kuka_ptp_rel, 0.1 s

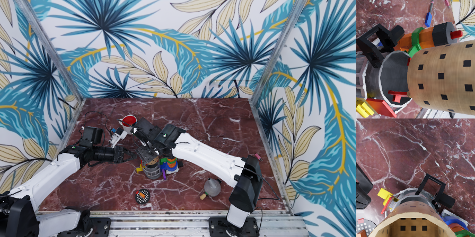R joints 58 99 96 -59 9 13, 246 43 224, 36 32 -88, 68 -74 1, 65. L joints -11 71 43 -29 55 -16, 241 116 173, 14 -86 -49, -30 -51 81, 23. Camera -109 -65 883, 62 -1 -78, 0 -100 1

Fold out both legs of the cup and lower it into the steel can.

R: PTP_REL {A1 0.01, A2 -0.05, A3 -0.13, A4 0.07, A5 0.00, A6 0.00}
R: GRIP(51.4)
L: GRIP(23.7)
